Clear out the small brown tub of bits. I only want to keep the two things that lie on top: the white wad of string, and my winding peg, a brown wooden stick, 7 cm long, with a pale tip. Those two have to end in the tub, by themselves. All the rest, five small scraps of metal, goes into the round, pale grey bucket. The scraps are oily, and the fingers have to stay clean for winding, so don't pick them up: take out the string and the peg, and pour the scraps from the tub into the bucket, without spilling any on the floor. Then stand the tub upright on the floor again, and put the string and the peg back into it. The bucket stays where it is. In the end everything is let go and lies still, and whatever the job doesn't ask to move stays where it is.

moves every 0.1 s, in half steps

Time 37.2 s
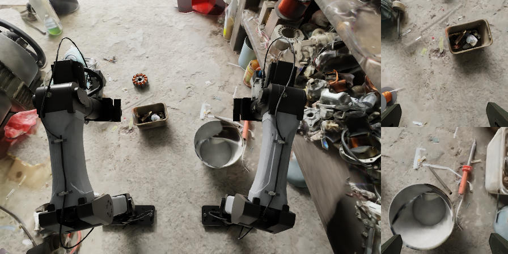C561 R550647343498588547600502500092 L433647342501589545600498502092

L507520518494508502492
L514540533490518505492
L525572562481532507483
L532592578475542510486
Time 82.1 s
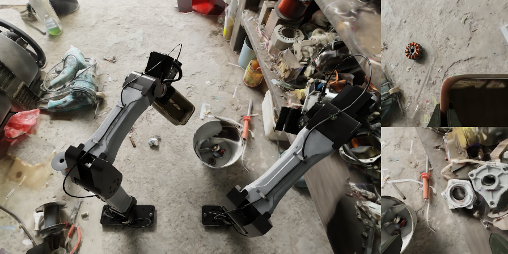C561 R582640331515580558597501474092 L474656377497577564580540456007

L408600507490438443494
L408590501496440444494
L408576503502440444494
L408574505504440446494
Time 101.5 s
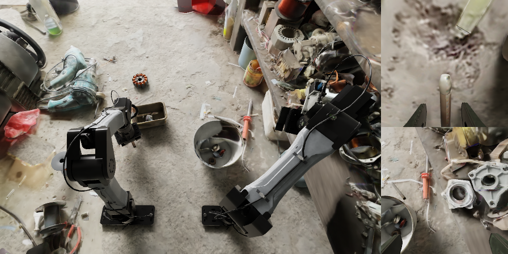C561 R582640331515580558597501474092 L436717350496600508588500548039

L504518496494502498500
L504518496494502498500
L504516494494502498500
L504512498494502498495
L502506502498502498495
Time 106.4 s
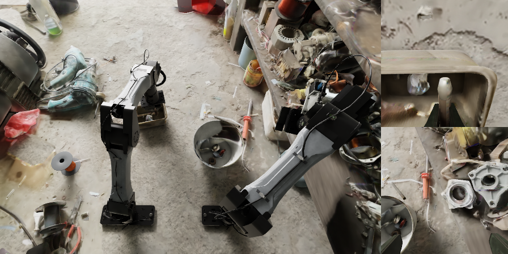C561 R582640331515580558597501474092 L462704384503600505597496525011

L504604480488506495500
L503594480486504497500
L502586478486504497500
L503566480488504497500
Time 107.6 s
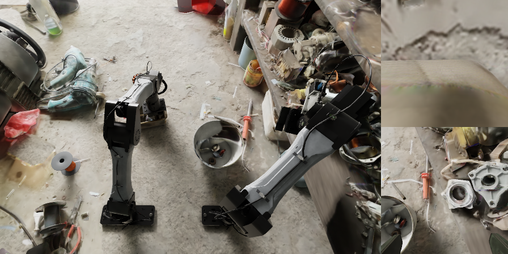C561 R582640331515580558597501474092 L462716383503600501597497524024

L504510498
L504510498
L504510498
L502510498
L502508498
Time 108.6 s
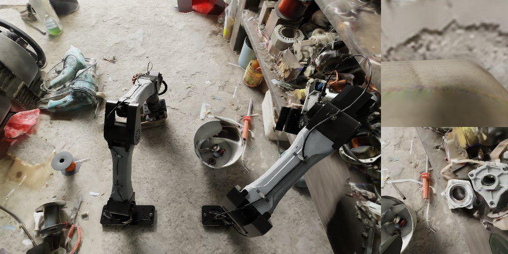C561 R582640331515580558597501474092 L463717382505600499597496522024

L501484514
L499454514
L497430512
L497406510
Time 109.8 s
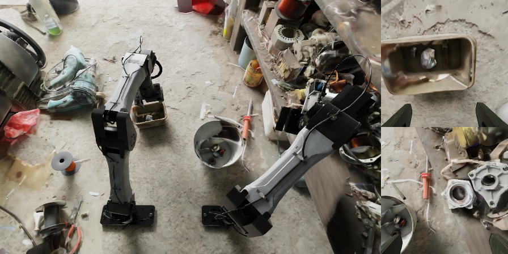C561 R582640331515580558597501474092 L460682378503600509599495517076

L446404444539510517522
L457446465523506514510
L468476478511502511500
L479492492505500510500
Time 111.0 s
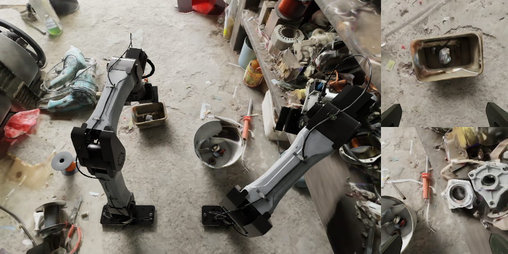C561 R582640331515580558597501474092 L454672372497597524599500513091

L502504502
L502502502
hold
hold
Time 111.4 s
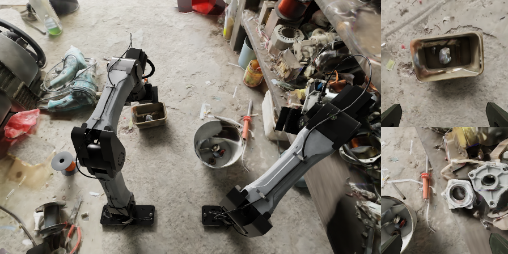C561 R582640331515580558597501474092 L454673372496597524599501513091

hold
hold
hold
hold
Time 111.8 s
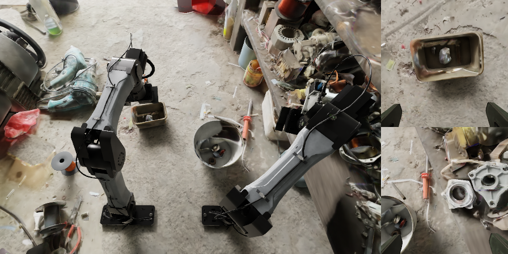C561 R582640331515580558597501474092 L454673372496597524599501513092

hold
hold
hold
hold
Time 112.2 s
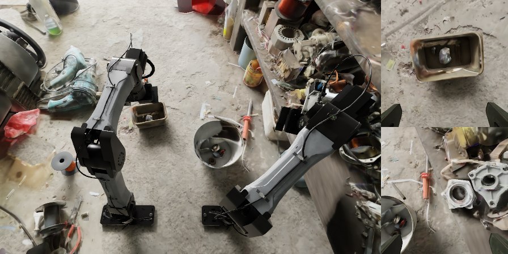C561 R582640331515580558597501474092 L454673372496597524599501513092

done
